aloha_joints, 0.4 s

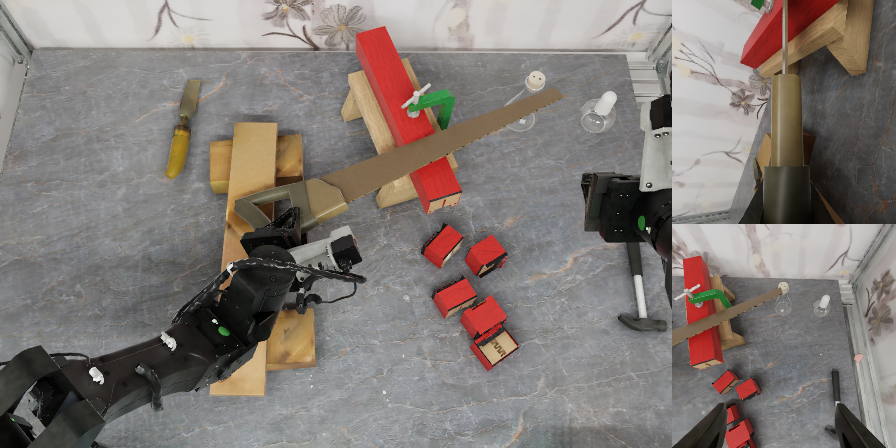R joints -3 68 81 -55 -3 -3, 329 -314 319, 73 1 -68, 2 -100 0, 75. L joints -45 91 38 28 -26 52, 359 66 133, 89 -24 -38, -45 -34 -83, 24. Camera -1 -1 958, 40 1 -92, 1 -100 -1
[-0.778, 1.596, 0.666, 0.496, -0.455, 0.901, 0.26, -0.059, 1.192, 1.409, -0.958, -0.058, -0.050, 0.81]

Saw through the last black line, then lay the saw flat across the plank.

[-0.807, 1.683, 0.625, 0.664, -0.524, 0.924, 0.26, -0.059, 1.193, 1.410, -0.958, -0.058, -0.050, 0.82]
